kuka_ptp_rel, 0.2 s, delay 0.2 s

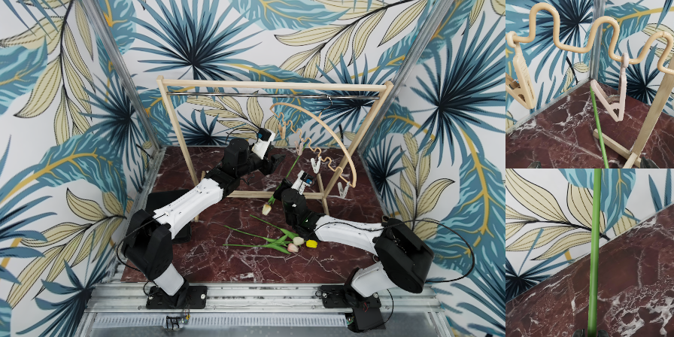R joints 46 87 43 27 44 46, 369 -87 197, 97 2 -24, -12 -84 -54, 8. L joints -35 93 77 8 18 -2, 398 -39 335, 58 -80 -17, -80 -60 9, 59. Camera -106 59 879, 62 -2 -78, -1 -100 2

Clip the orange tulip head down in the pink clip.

R: PTP_REL {A1 -0.05, A2 0.17, A3 -0.12, A4 0.17, A5 -0.16, A6 -0.11}
R: GRIP(2.7)
L: GRIP(59.1)
